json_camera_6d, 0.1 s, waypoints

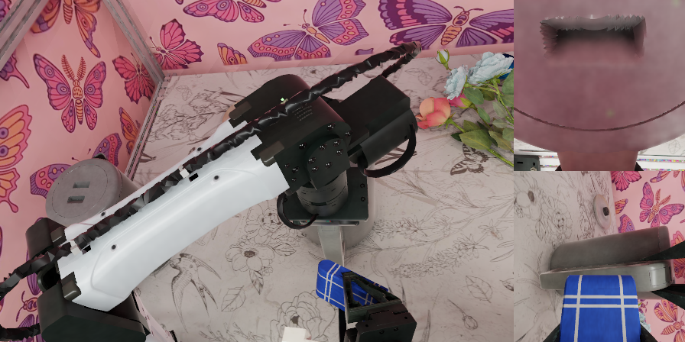R 118 159 486, -21 -50 84, -1 -86 -51, 51. L 99 57 526, 25 36 90, 97 -3 -25, 34. Camera 700, -23 -52 -82
{"right": {"position": [0.118, 0.159, 0.486], "rotation": [-0.978, 0.117, -0.172, -0.012, -0.857, -0.515], "gripper": 0.051}, "left": {"position": [0.099, 0.057, 0.526], "rotation": [0.062, -0.933, 0.356, 0.967, -0.031, -0.252], "gripper": 0.034}}

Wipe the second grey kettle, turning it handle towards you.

{"right": {"position": [0.109, 0.146, 0.480], "rotation": [-0.980, 0.171, -0.100, -0.081, -0.809, -0.582], "gripper": 0.010}, "left": {"position": [0.098, 0.060, 0.526], "rotation": [0.075, -0.930, 0.361, 0.965, -0.023, -0.260], "gripper": 0.000}}
